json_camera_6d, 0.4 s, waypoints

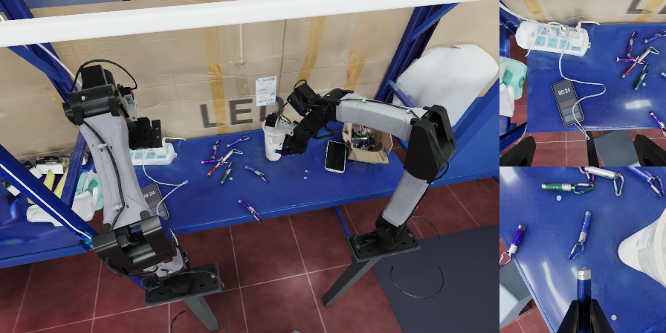R 114 -52 887, -44 48 76, 31 -71 63, 12. L -282 -60 692, -7 16 98, 99 -14 9, 92. Camera 815, -1 -62 -79
{"right": {"position": [0.114, -0.052, 0.887], "rotation": [-0.845, -0.510, -0.164, 0.307, -0.712, 0.631], "gripper": 0.012}, "left": {"position": [-0.282, -0.060, 0.692], "rotation": [-0.157, -0.976, 0.150, 0.985, -0.144, 0.092], "gripper": 0.092}}

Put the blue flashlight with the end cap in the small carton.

{"right": {"position": [0.196, -0.088, 0.887], "rotation": [-0.545, -0.831, 0.116, 0.780, -0.452, 0.433], "gripper": 0.000}, "left": {"position": [-0.282, -0.060, 0.692], "rotation": [-0.157, -0.976, 0.149, 0.985, -0.144, 0.092], "gripper": 0.092}}
